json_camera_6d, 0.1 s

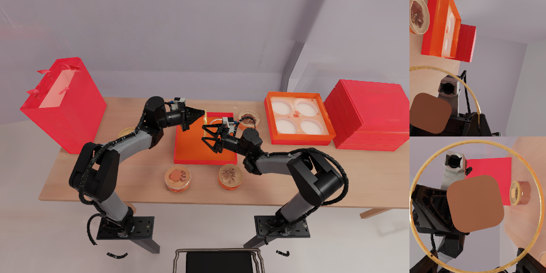R 0 -12 847, -92 -34 18, -4 55 84, 81. L -12 -93 836, 94 -22 25, 2 -71 -70, 3. Camera 909, 3 -56 -83
{"right": {"position": [0.000, -0.012, 0.847], "rotation": [0.385, -0.765, 0.517, -0.040, 0.546, 0.837], "gripper": 0.081}, "left": {"position": [-0.012, -0.093, 0.836], "rotation": [-0.329, -0.669, 0.667, 0.017, -0.710, -0.704], "gripper": 0.003}}

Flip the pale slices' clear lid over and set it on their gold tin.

{"right": {"position": [0.002, -0.011, 0.846], "rotation": [0.395, -0.762, 0.513, -0.037, 0.545, 0.837], "gripper": 0.080}, "left": {"position": [-0.012, -0.093, 0.837], "rotation": [-0.325, -0.666, 0.671, 0.019, -0.714, -0.700], "gripper": 0.000}}
